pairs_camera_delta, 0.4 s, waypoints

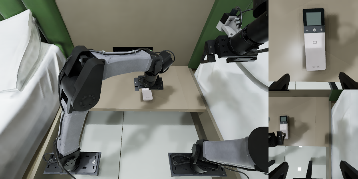R 290 -106 416, 0 19 98, 100 -2 0, 92. L 71 -6 637, 1 37 93, 100 -3 0, 92. Camera 570, -1 -65 -76

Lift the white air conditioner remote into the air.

L: position x=+7 y=+15 z=+47 rotation rx=+0.7 ry=-2.2 rz=-0.5
